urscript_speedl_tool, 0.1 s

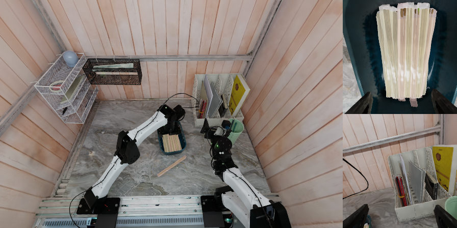R 224 626 459, 6 -4 100, 98 21 -5, 91. L -13 791 483, 0 99 12, 98 -2 18, 82. Camera 885, 0 77 63, 100 0 0

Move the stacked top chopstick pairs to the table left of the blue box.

speedl(in_tool([0.000, 0.000, 0.000, 0.00, 0.00, 0.00]), a=5) # right
rq_move(0) # right
speedl(in_tool([0.030, 0.002, 0.047, 0.00, 0.00, 0.00]), a=5) # left
rq_move(24) # left
